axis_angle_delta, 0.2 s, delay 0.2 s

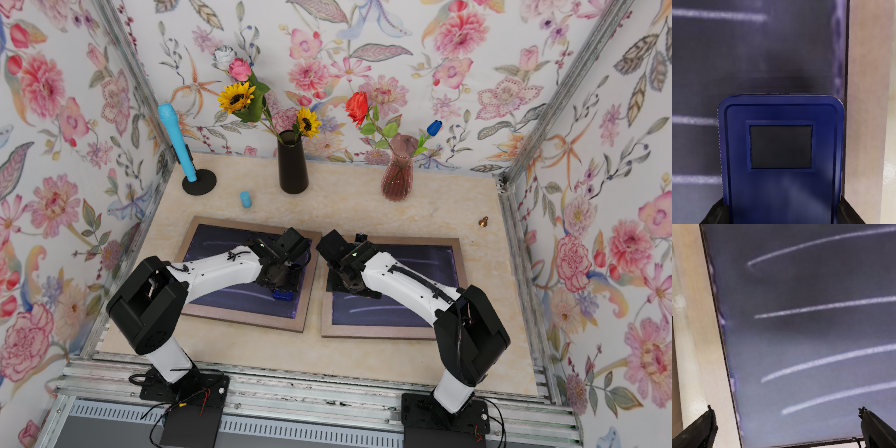R 265 -77 101, 30 -3 -95, -7 -100 1, 86. L 282 109 55, 29 -5 -96, -9 -100 3, 52. Camera -145 -48 976, 56 3 -83, 9 -100 2

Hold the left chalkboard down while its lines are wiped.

right position: 0.9 -0.2 1.5; rotation: 0.42 -0.55 0.72 1.5; gripper: 8.6
left position: 0.1 0.7 -1.5; rotation: 0.61 -0.40 0.69 2.2; gripper: 0.9
